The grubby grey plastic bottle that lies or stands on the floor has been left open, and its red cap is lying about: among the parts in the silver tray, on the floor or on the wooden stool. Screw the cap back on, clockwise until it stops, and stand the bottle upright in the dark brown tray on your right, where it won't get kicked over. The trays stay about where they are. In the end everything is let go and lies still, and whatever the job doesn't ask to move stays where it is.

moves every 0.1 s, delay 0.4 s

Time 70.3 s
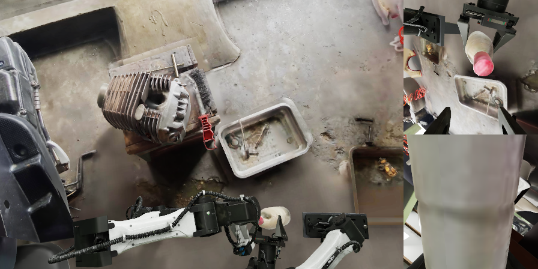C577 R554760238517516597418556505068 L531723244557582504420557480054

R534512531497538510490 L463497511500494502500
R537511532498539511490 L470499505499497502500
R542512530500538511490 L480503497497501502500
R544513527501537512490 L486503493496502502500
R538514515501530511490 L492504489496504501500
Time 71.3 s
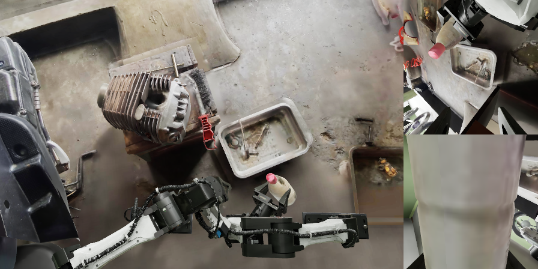C577 R567757264564517575429551549068 L512719258556580522427560468054

R540519506505528514490 L498501490496504499500
R542519506506529514490 L498501490496504499500
R544519505507530514490 L498502490495503500500
R542519502507528514490 L498502490495503500500
R545519501508529514490 L498501490495503500500
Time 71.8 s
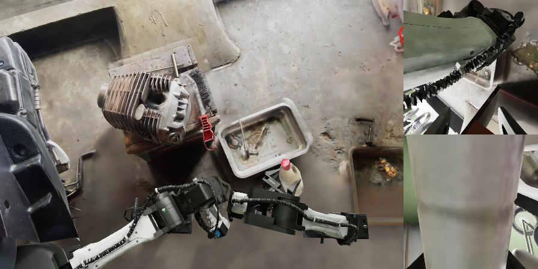C577 R578755274578517560440547565068 L511719258556580522426560468054

R546519500509529513490 L498500490496503499500
R542520498509528513490 L498500490496503499500
R544520497510529513490 L498500490496503499500
R545520495511528512490 L498501490496503499500
R543519493511527512490 L498501490496503499500
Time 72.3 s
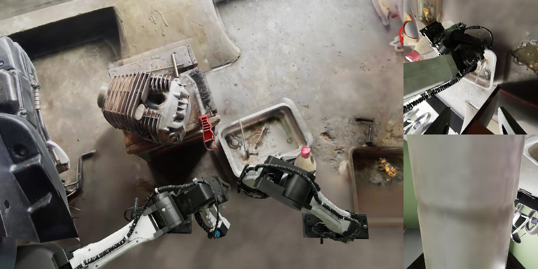C577 R591754281588517544453543577068 L511719258556580522426560468054

R545519491512528511490 L498501491496503500500
R545519490512528511490 L499501492496503500500
R542519489512527510490 L499501492496503500500
R543519487513527510490 L499500493497502499500
R543519485513527509490 L499500494497502499500
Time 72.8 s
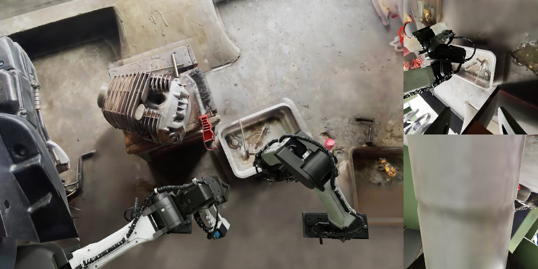C577 R607753286595518524471537588068 L511719257556580521426560468054

R541520484513526509490 L499500494497502499500
R541520482513526508490 L499500494497502499500
R540519481514526507490 L499500494497502499500
R538519480514526507490 L499500494497502499500
R538519477514526506490 L499501494497502500500
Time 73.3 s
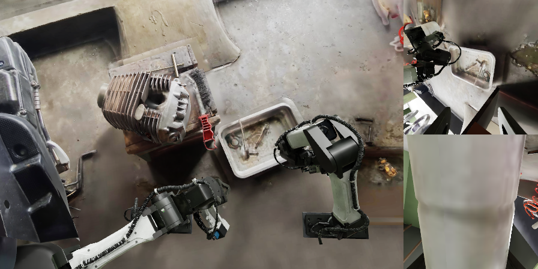C577 R627751286598518500494530595068 L511719257556580520426559468054

R537519476515526506490 L499501494498502500500
R535519477515525505490 L499500494498502500500
R534519475516526504490 L499500494498502499500
R534519473516526504490 L499500495
R532519475517525503490 L499500495
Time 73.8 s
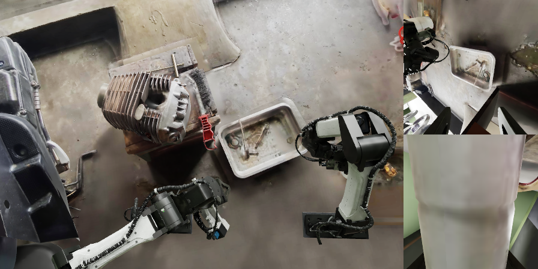C577 R643749283597517481514526596068 L511719257556580520426559468054

R531518474518525502490 L499501494498502500500
R531518474518525501490 L499501494498502500500
R528519474518524500490 L499501494498502500500
R528518472519525499490 L499501495
R527518470519525498490 L499500495
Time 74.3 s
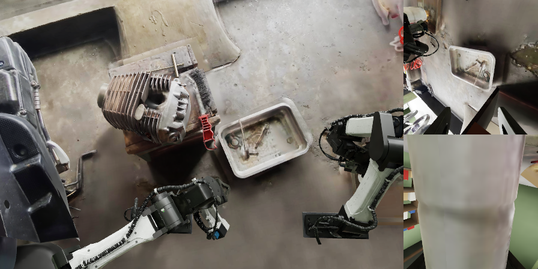C577 R660747273589516458538523590068 L511719257556580520426559468054

R524518471519524497490 L499500495
R523518469519525496490 L499500495
R522519467518525495490 L499500495
R519519471518523494490 L499500495
R516526471517522494490 L499500495
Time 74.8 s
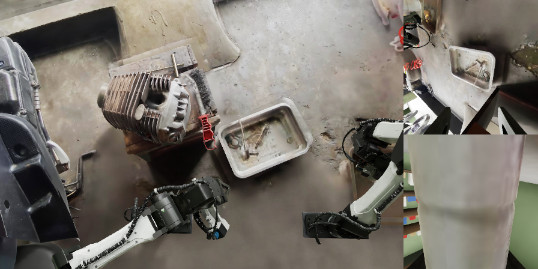C577 R672745261578516439558520579068 L511719257556580520426559468054

R513533473516521494490 L499501496
R508548478515518495490 L499500497
R504562482514515496490 L500500497
R498573489514512496490 L500500497
R496573493515511495490 L500500498
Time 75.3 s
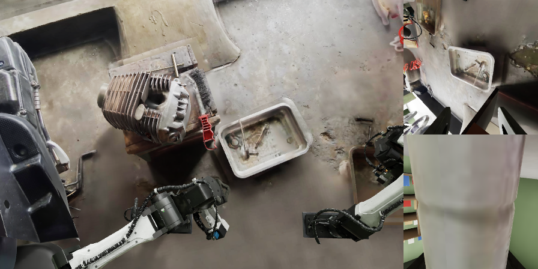C577 R680744251567515427571514568068 L511719256556581519426559468054

R497561495517511494490
R497556494517511493490
R496553494517510494490 L500500498
R495550493516510494490 L500500498
R494548491515510495490
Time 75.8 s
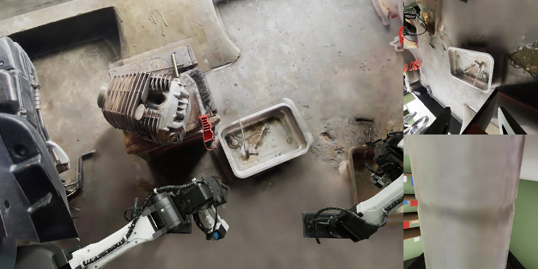C577 R683756247562514423575517564068 L511719256556581518426559468054

R494545492515510496490
R495545492515510495490
R494545492515511496490
R494545492515511496490
R493544491515511496490
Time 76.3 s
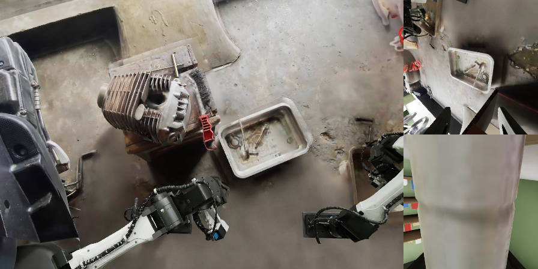C577 R683763248563514423575514564068 L511719255556581518426559468054

R493542490515510496490
R492542490515510496490
R492543490515511496490
R492542489514511497490
R492540490514510497490
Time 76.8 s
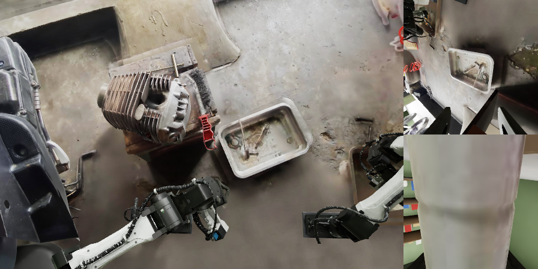C577 R683767249563514423575513564068 L511719255556581517426559468054

R492536489514510497490
R492535489514511497490
R492535489514510497490
R491535489514510497490
R491535489514510497490
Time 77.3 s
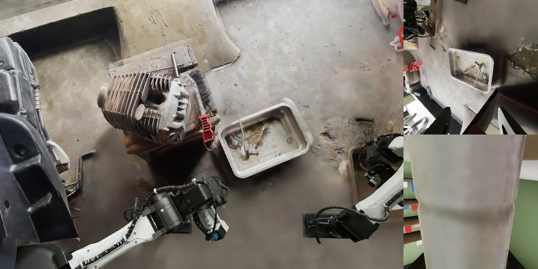C577 R684769249563515424576512564068 L511719255556581517426559468054

R491534488513510498490
R491534488513510498490
R491534488513510498490
R491534488513510498490
R491534488513510498490
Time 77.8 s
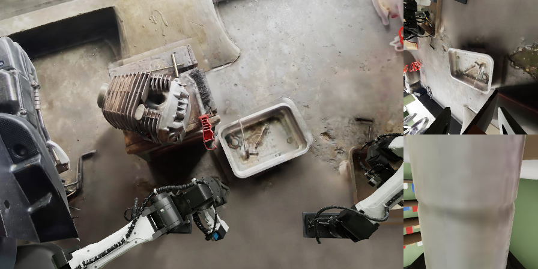C577 R684769249563515424576511565068 L511719255556581517426559468054

R491532489513510498490
R492526493513509498490
R494520497512508498490
R495516499511507498490
R495516499510506498490
R496515500510506498490
R496515499510506498490
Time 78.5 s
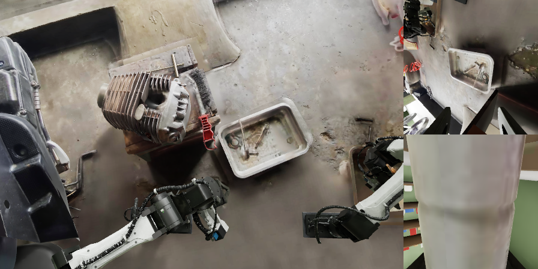C577 R683774246560516422578510562068 L511719255556581517426559468054

R496515500510506498490
R496515500510506498490
R496515500510506498490
R496515500510506498490
R496515500510506498490
R497514500509505499490
R497513500508505499490
R497512500507504499490
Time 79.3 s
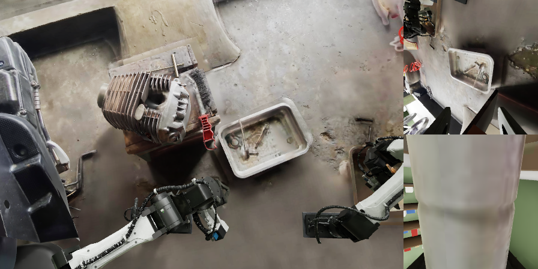C577 R683774246560517422578509562068 L511719255556581517426559468054

R497511500507504499490
R497511500507504499490
R497511500507504499490
R497511500507504499490
R497511500507504499490
